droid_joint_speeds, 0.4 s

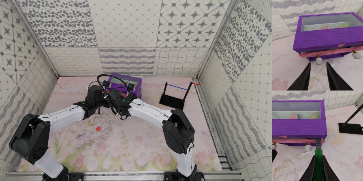R joints 51 111 92 -46 42 56, 375 -35 168, 70 -20 -69, -27 -96 1, 17. L joints -27 95 58 2 -4 -1, 426 101 154, 75 -32 -58, -39 -92 0, 40. Camera -117 -56 884, 63 -1 -78, -1 -100 1

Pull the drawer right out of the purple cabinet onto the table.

[0.00, 0.00, 0.00, 0.00, 0.00, 0.00, 1.00, -0.02, 0.11, 0.05, 0.06, -0.04, -0.03, 0.58]
